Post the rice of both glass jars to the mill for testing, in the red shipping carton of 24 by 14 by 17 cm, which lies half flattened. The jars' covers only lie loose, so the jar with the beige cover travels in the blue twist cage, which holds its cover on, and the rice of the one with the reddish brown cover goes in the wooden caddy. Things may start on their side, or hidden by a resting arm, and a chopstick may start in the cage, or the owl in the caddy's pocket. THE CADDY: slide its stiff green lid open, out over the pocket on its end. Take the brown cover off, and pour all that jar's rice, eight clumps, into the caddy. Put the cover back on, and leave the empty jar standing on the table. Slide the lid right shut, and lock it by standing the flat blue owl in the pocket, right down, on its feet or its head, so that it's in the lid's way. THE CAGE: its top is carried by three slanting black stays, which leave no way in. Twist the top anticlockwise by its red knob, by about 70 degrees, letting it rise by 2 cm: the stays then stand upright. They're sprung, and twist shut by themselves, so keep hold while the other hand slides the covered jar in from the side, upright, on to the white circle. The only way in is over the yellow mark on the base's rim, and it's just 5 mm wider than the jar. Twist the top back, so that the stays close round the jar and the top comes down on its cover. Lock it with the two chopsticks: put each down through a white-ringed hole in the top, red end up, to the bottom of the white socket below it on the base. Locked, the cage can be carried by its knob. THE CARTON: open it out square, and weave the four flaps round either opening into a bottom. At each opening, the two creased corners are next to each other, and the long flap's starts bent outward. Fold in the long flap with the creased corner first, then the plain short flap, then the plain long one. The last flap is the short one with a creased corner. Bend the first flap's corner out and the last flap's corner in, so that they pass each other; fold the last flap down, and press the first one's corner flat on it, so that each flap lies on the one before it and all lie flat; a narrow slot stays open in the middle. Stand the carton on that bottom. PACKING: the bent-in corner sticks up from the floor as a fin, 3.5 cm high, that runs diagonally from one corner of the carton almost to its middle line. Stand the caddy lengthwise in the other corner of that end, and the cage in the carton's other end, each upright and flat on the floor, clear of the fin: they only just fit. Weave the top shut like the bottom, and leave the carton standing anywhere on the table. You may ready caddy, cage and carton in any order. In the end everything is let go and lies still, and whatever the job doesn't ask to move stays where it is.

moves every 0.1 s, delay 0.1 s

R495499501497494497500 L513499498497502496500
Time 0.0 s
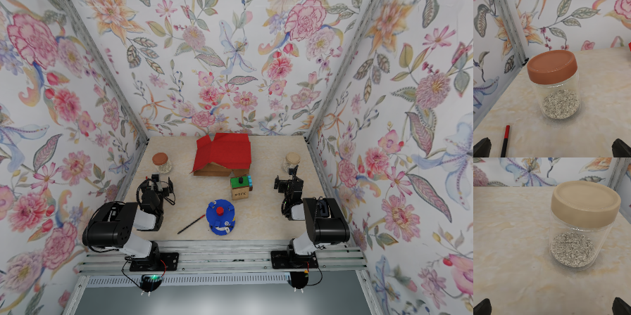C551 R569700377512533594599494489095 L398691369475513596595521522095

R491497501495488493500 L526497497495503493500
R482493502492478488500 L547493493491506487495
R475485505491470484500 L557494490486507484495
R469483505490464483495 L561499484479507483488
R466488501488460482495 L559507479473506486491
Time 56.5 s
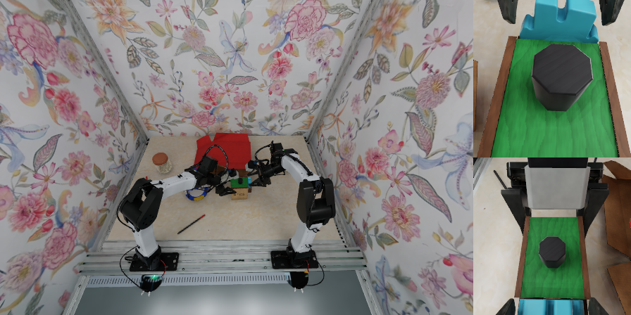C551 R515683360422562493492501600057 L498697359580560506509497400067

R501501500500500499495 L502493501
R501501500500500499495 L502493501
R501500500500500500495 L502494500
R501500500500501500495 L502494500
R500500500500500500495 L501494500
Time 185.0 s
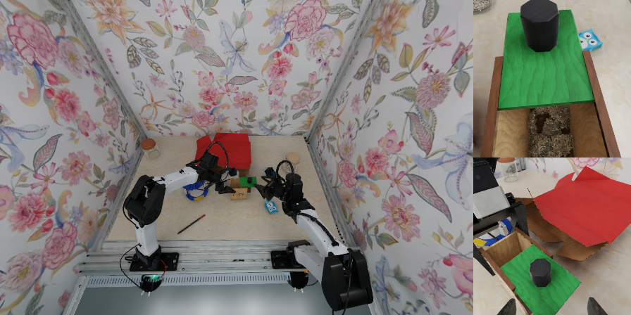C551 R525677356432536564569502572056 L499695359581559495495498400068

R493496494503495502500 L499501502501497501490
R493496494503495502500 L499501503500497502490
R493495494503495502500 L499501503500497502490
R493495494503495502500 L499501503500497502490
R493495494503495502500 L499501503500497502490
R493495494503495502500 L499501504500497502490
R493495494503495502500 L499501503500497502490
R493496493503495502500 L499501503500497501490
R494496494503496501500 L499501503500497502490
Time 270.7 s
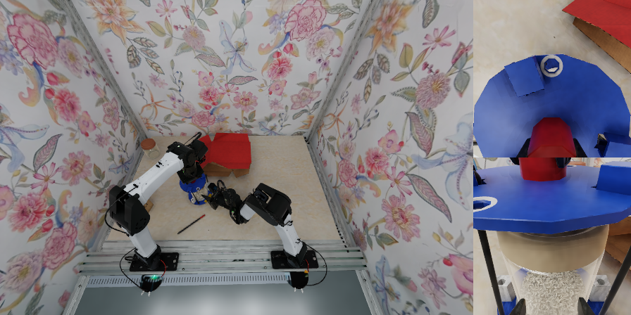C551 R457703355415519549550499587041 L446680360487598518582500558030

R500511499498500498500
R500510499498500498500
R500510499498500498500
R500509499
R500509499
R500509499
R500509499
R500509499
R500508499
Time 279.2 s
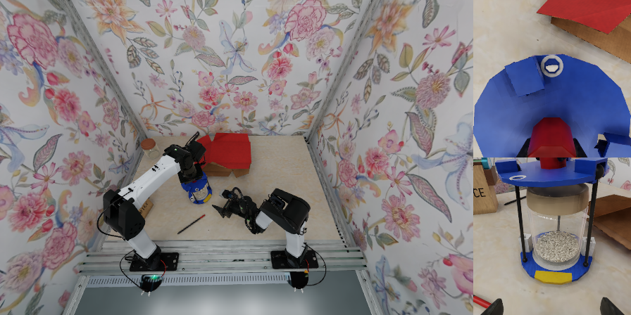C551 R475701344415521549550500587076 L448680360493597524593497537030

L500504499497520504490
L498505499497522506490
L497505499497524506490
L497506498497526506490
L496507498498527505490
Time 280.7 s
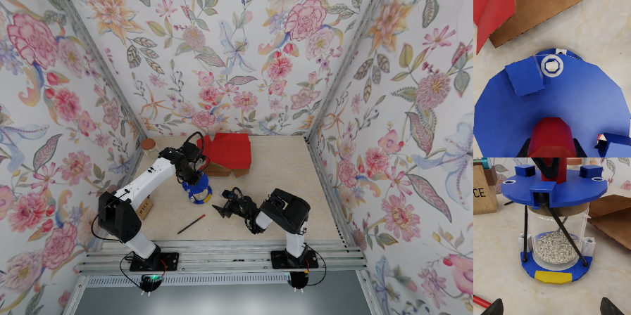C551 R475701344415521549550500587076 L449684359507598521587504451030

L500504499
L500503499
L500503499
L500503499
L500503499
L500503499
L500503499
L500503499
L500503499
L500503499
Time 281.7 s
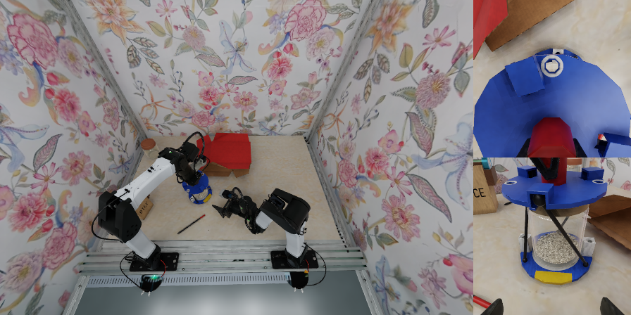C551 R475701344415521549550500587076 L449684360508598520585504447030

L500503499
L500503499
L500503499
L500503499
R503493506500498499493 L500502499498498499528
R507485511500496498493 L500501499498498499528
R514473518499492497482 L500498499499498500523
R516467521499489496485 L499489504503498500500
R519467516497486495478 L498479503503498500500
R522473507495484494485 L498470501503498499500
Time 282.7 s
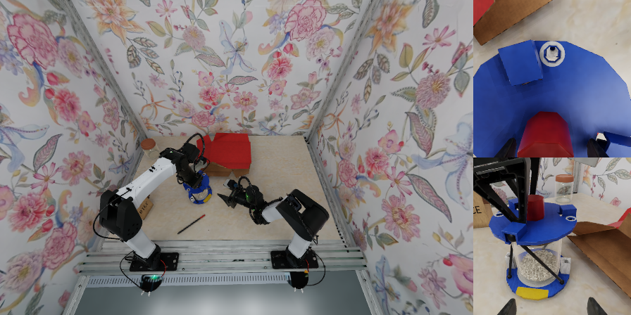C551 R481687353414517547548498588052 L449686358509598515585500447055

R522481496493483494492 L498460501504497498500
R521484491492484494500 L498453502507497497500
R515490488492486495500 L497461505508497498500
R511493489493488496500 L496471506508497499500
R505501490493491497500 L496477507508497499500
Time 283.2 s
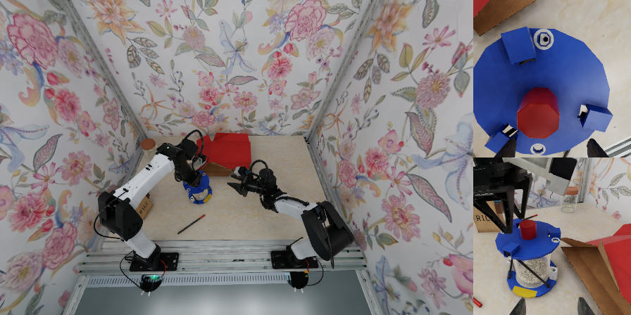C551 R491674356409518536536497593041 L449679355510599511585497448055

R500505493494493497500 L497477509509497499500
R497505495496495498500 L497477511510498499500
R497502497497497498500 L497477513511498499500
R498501499 L498477514511498499500
R498500500 L498477514511498499500
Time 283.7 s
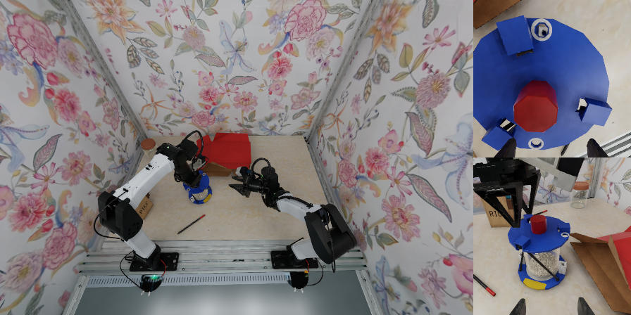C551 R493674354407521530531500595041 L449679354510599509585496448055

R498499501 L498477514511498499500
R498498501 L498477514511498499500
R498498501 L498477514511498499500
R498498501 L497480512510498499500
R498498501 L497485508508498499500
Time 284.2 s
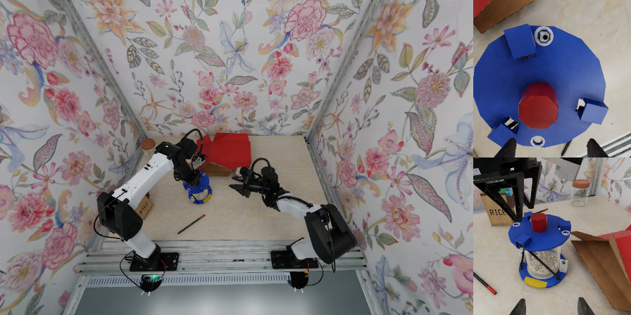C551 R493675354407522530531501595041 L449677355511599512586497449055

R498498501 L498490505506499500500
R498498501 L499493505505499500500
L500495505504499500500
R499502499 L500495505504500500500
R499503499 L500495505504500499500
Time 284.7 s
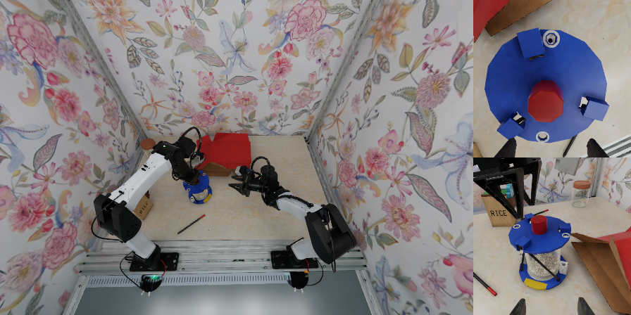C551 R492674354407522529530501595041 L448675355511598514586498449055

R499502499 L501495505504500499500
L501495505504500499500
L501495505504500499500
L501495504504500500500
L501495504504500500500
L500495504503500500500
L500495503503500499500
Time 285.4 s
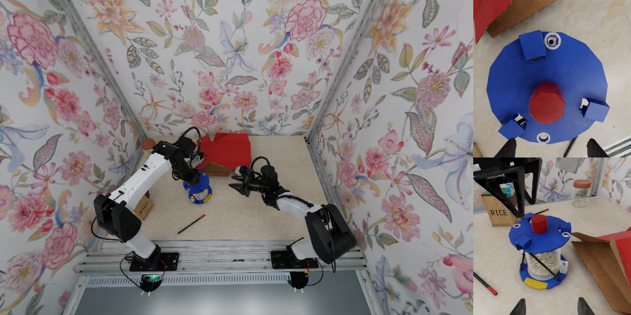C551 R492674354407522529530501595041 L448675356511598515586498450055

L501495503503500499500
L501496503503500499500
L500496503
L500496503
L500496502
L500496502
L500496502
L500497502
L500497502
L500497502
L500497502
L500497502
L500498502
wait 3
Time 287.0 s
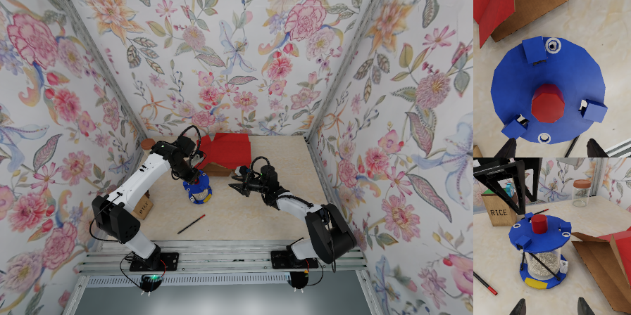C551 R492674354407523529530501595041 L448674356512598518586499450055

hold
L489501509499496501500
L478502517497491502500
L460504530495484503500
L449509538491480504500
L440517537488477504494
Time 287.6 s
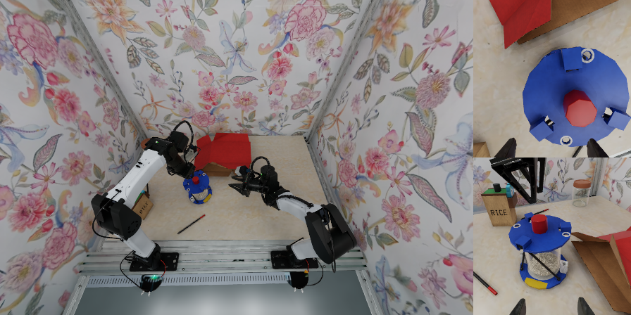C551 R492674354407523529530501595041 L440672364510598520592499460056

L438522532486477504494
L437526523485478503492
L438527519485479502495
L437531515485480501494
L437534512485480501500
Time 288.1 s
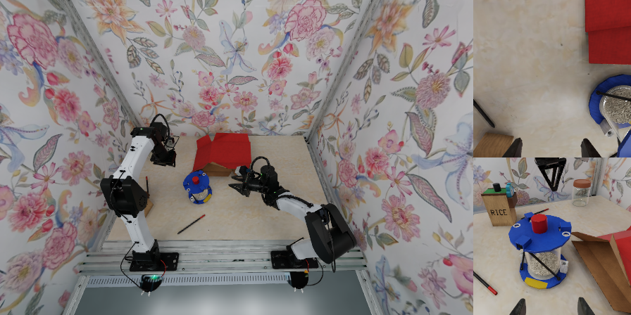C551 R492674354407523529530501595041 L412678380502599512600499492045

L437538507485481500500
L438541504486481499500
L440544501486482498500
L441546499486482498500
L450546496488485497500
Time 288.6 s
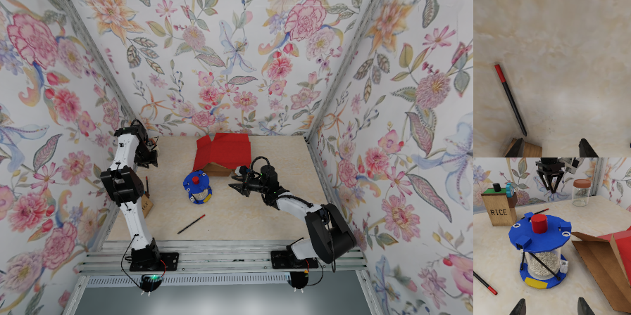C551 R492674354407523529530501595041 L384691386500600501598499520043

L458544493488487497500
L471536491490490497500
L479529494492493497500
L492521493492496497500
L499515493493498497500
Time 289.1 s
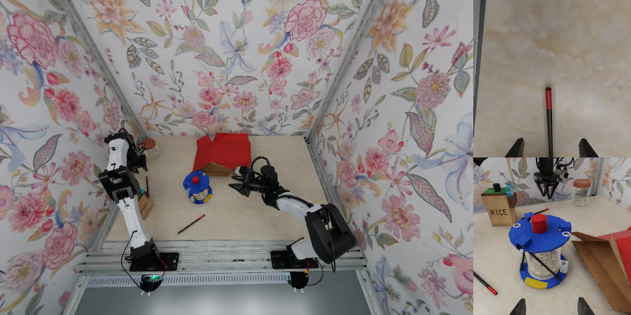C551 R492674354407523529530501595041 L366703386502600496594499535043

L504513492493499497500
L506512491493499497500
L506512491493499497500
L506512491493499497500
L506512492493500497500
L506512492493500497500
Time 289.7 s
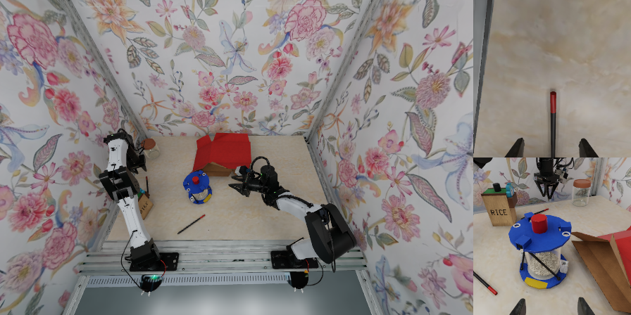C551 R492674354407523529530501595041 L366703386502600495593499536043

L505512492494500497500
L505514492493500497500
L506514492493500497500
L506514492493500497500
L505514492493500497500
L505514492493500497500
L505514492493500497500
L505514492493500497500
L505514492494500497500
L505512493494500498500
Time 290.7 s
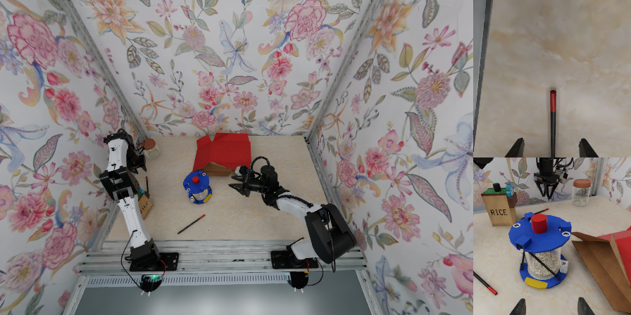C551 R492674354407523529530501595041 L366704386503600494593499536043

L504508495496500499500
L504506496497500499500
L504506496497500499500
L504506496497500499500
L504505497497500499500
L503505497
L504518494497500499494
L504530492498500499494
L504535493499500500488
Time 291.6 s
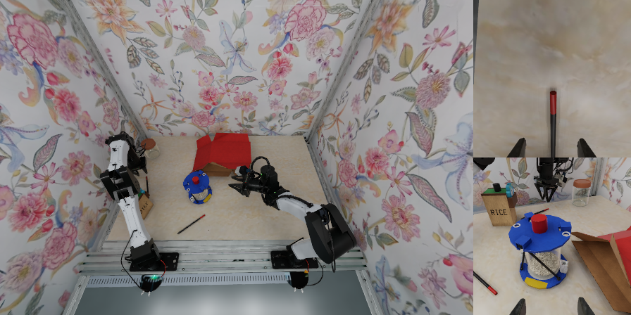C551 R492674354407523529530501595041 L367709383505599488593499537039

L500523503504500502491
L495507514509500504491
L496508513508500503495
L498510511506500502495
L498513509505500502500
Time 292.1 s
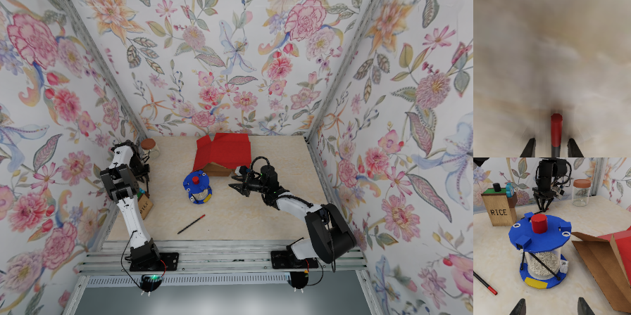C551 R492674354407523529530501595041 L368718380506599484593500537025

L499515508504500501500
L499517507
L499517507
L499517507
L499517507
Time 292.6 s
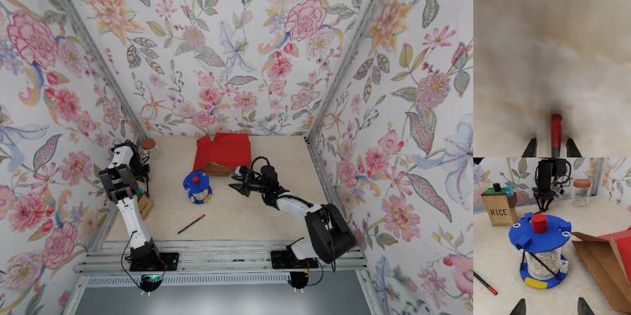C551 R492674354407523529530501595041 L368718380505599486593500537023

L499517507
L499517507
L499516507502500500494
L499517507502500500494
L499516506501500500489
L499516506501500500490
L500517505501500500492
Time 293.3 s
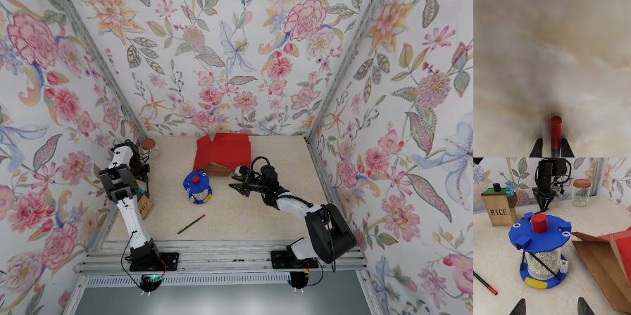C551 R492674354407523529530501595041 L368718381505599487593500537012

L500517504500500500495
L501516503500500500495
L501516503500500499495
L501517503
L501516503
L501516503500500500504
L500516503
L500513503
L500509504
L500501504501500500500
L501492505
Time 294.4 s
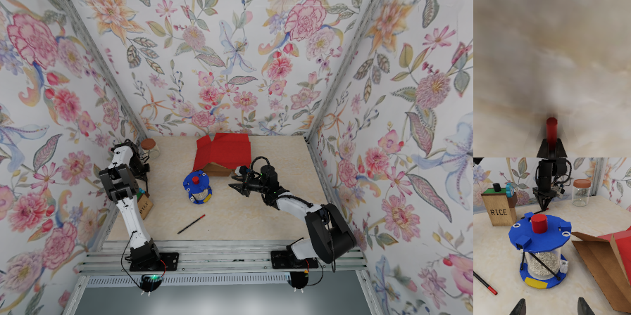C551 R492674354407523529530501595041 L367718381505599488593500537006

L505475511505501501500
L511461514508503501500
L526453520514506501500
L538445526520509502500
L553437535528513502500
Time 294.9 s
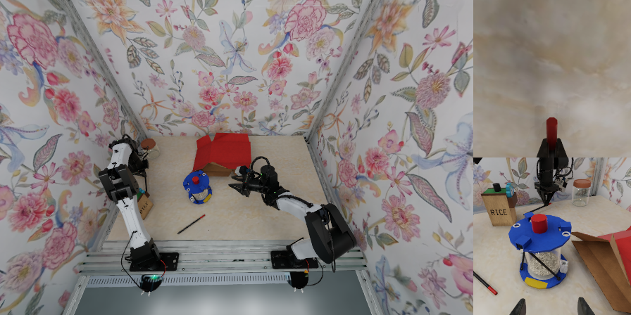C551 R492674354407523529530501595041 L368711385502600495594499535006

L559435543534515502500
L561439542537516501500
L561443540538516500500
L562443535538516499500
L564438533540517498500
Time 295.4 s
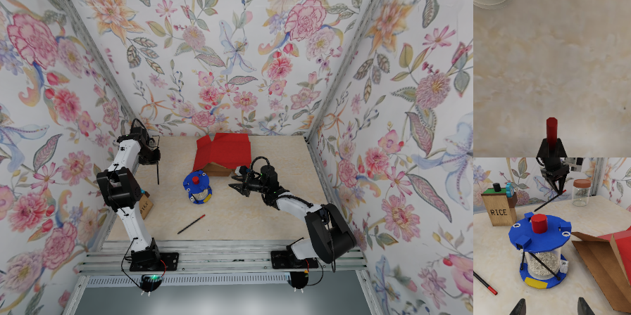C551 R492674354407523529530501595041 L391691395503596528599493515006

L566434526540518497500
L567432520541519496500
L568431512541519495500
L569430506540520494500
L569430497540520493500
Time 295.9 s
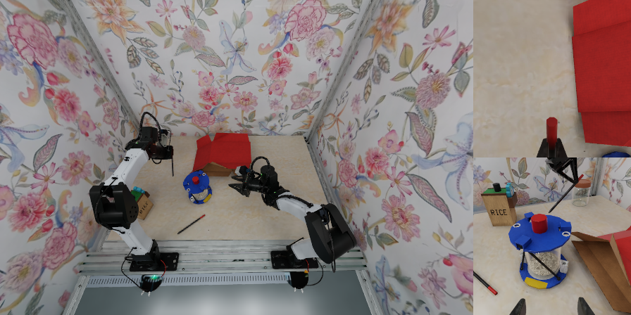C551 R492674354407523529530501595041 L416675398515578560599488490006

L568428490540521492500
L566427480541521491500
L564423474542522490500
L561423465543522489500
L558422458544522488500
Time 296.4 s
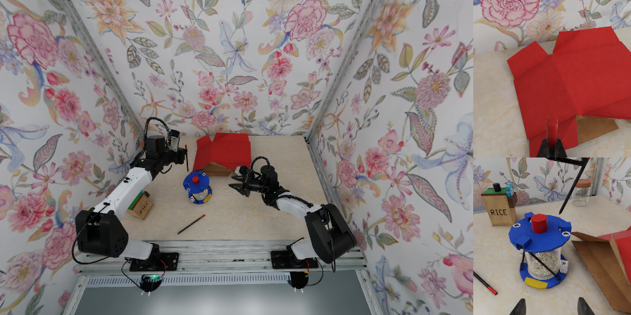C551 R492674354407523529530501595041 L440658388538549578592489462006

L549433457540520489500
L541442459537518489500
L526461474528512492500
L516478485520508494500
L509488493514505496500
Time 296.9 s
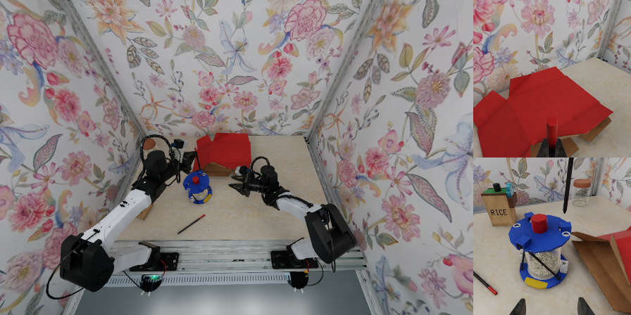C551 R492674354407523529530501595041 L455646375558519579581497442006

L507494494511504497500
L506496495508503498500
L506498495505503499500
L506494496505503499500
L506492496506503499500
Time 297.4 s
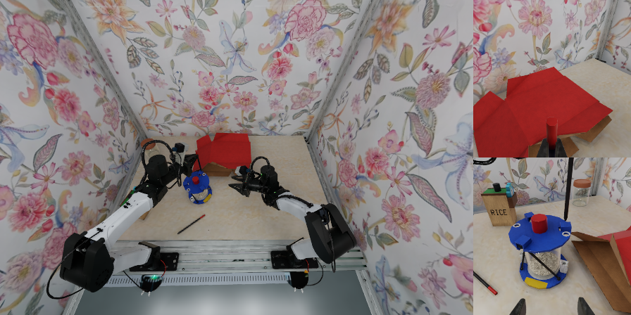C551 R492674354407523529530501595041 L456649374559517579581497441006

L506492496506503499500
L506491496506503499500
L506491496506503499500
L506491496506503499500
L506490496506503499500
L506491496506503499500
L506491496506503499500
L506491496506503499500
L506491496506503499500
L506490496506503499500
L506490497506503499500
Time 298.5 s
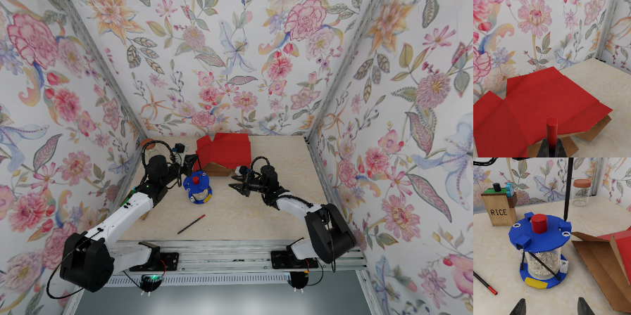C551 R492674354407523529530501595041 L456650374559516579580497440006

L504490497505502499500
L503491498504501499500
L503493498504501499500
L502493498504501499500
L502493498504501499500
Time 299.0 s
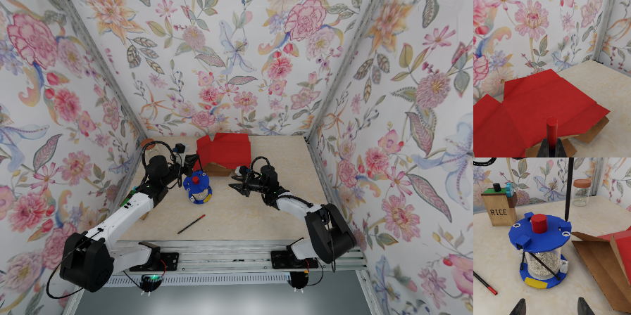C551 R492674354407523529530501595041 L457649373560515578580498439006

L502493499503501499500
L501493499503501499500
L502493498503501499500
L501493499503501499500
L501493499503501499500
L501493499503501499500
L501493499503501499500
L502497500502501500500
L504501500500501500500
L504504501499501501500
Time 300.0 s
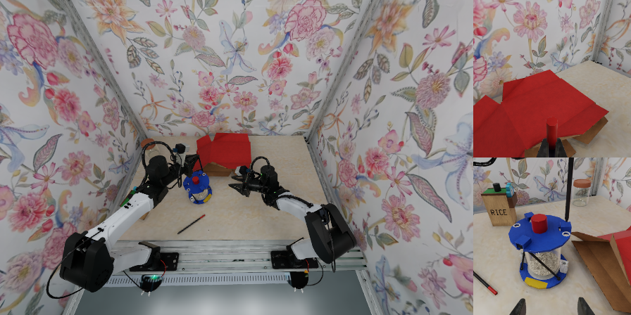C551 R492674354407523529530501595041 L457649373561514578579498439006

L505506501498501501500
L504504500
L503502500
L502500499
hold
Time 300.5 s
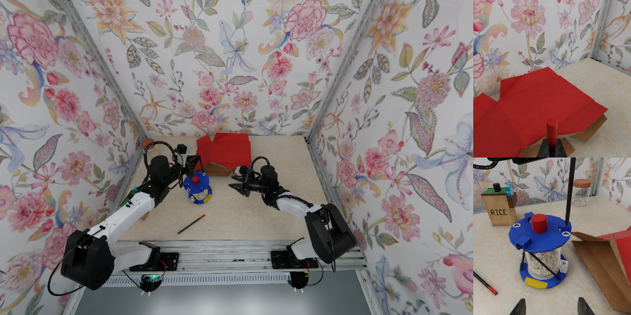C551 R492674354407523529530501595041 L458651374561516577578497438006

hold
L501505502498500501500
L501511504497500501500
L502516506496500501500
L502517506495500502500
L501515505496500501500
L501513504496500501500
L501513504497500501500
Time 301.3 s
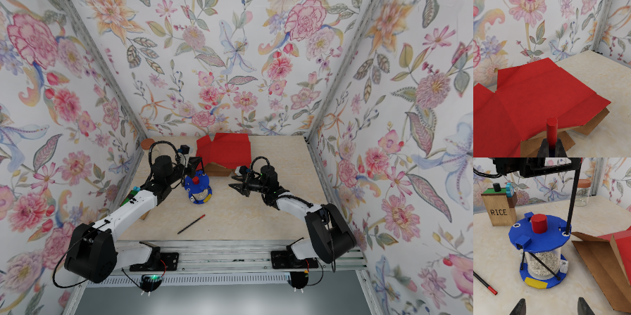C551 R492674354407523529530501595041 L459657376561521576579495438006

L501514504496500501500
L501511503497500501500
L501507502
L500499500500500500500
L499494498502500499500
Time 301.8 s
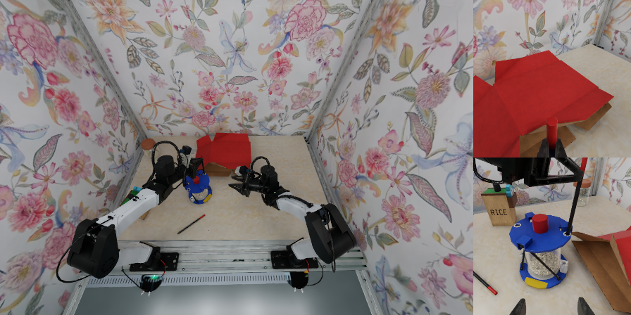C551 R492674354407523529530501595041 L459660377561525575579494438006

L499494498
L499494498
L499494498
L499494498
L499494498
L499494498
L499494499
L500495499
L500496500
L500497500
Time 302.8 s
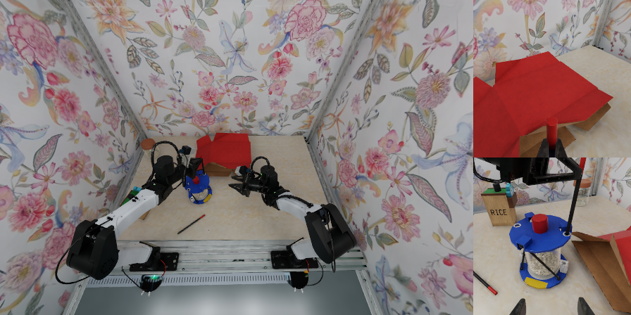C551 R492674354407523529530501595041 L459660376561524576579494438006

L500497500
L500497500
L500497500
L500497500
L501497500
L500497500
L500497500
L500497500
L500501497503500499500
L498506495505500499500
L498509493507499498500
L498507493509499498500
L499507494509499498500
L499508495509499498500
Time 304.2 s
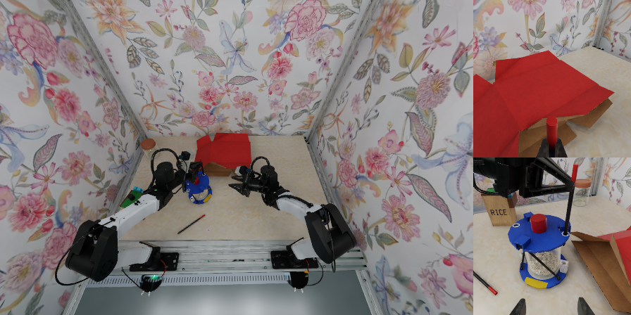C551 R492674354407523529530501595041 L458664374561519577579497438006

L500513497506500499500
L501519499503500500500
L501525501
L502526502
L502522501
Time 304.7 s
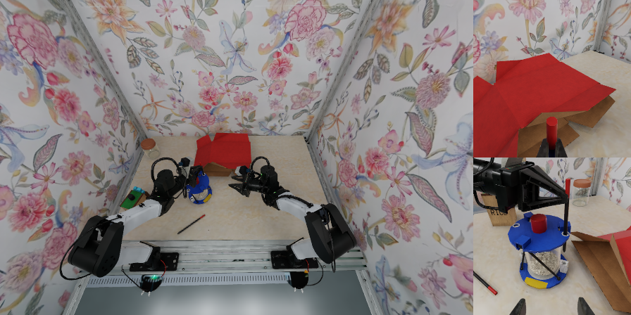C551 R492674354407523529530501595041 L458669372561513578579499438006

L502519501
L501516501
L501516501
L501520501
L501525501
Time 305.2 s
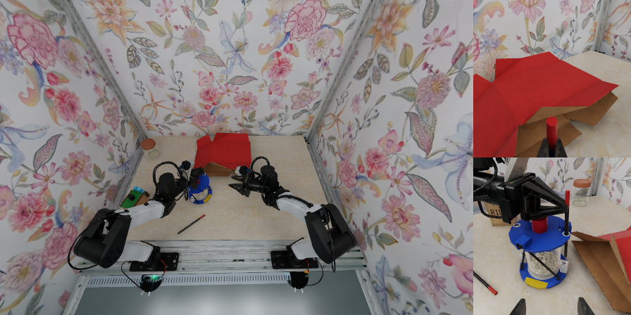C551 R492674354407523529530501595041 L458673372561510578579500438006

L501530500496499502500
L501535500494499503500
L501536500492500503500
L501537500489500504500
L501538500488500505500
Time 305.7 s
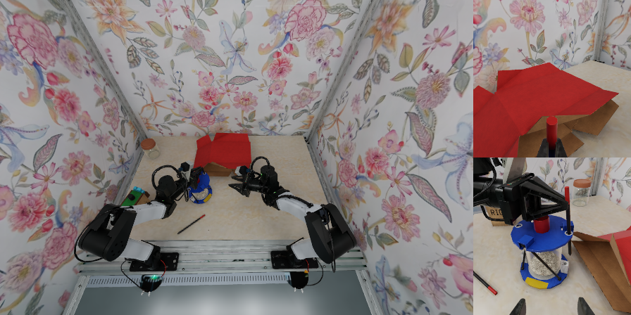C551 R492674354407523529530501595041 L458671372562502579579503438006

L500539500487499505500
L500539500487499505500
L500539500487499505500
L501539500487500505500
L501539500487500505500
L501539500487500505500
L501539500487499505500
L500539500487499505500
L500539500487499505500
L501539500487500505500
L500500500500500500500
hold
hold
hold
hold
L500500500
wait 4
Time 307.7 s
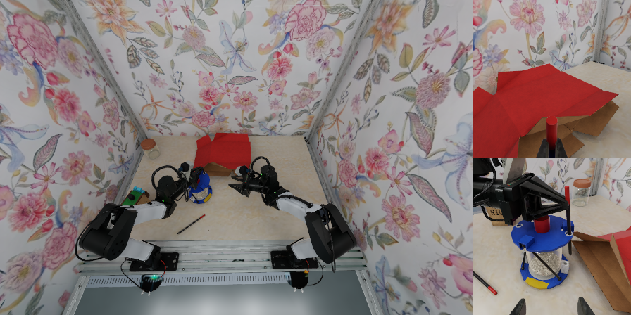C551 R492674354407523529530501595041 L458671372562501579579503438006

hold
hold
hold
hold
L501495501494499503500
L502491502487498505500
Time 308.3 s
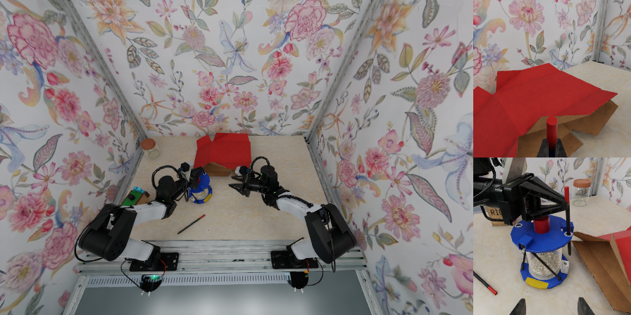C551 R492674354407523529530501595041 L458671372562503578578503438006

L502488503488495505500
L501493504491493503500
L500509503492487503500
L499512504493482502500
L498506504495477501500
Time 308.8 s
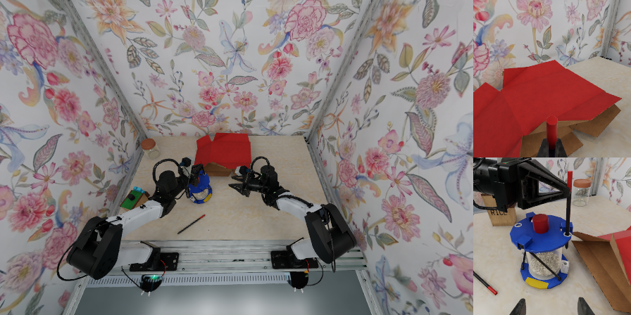C551 R492674354407523529530501595041 L459666372554510583584502445006

L497504503496475499500
L496504504497473498500
L495504504497472498500
L493505506497471498500
L492506507498470498500
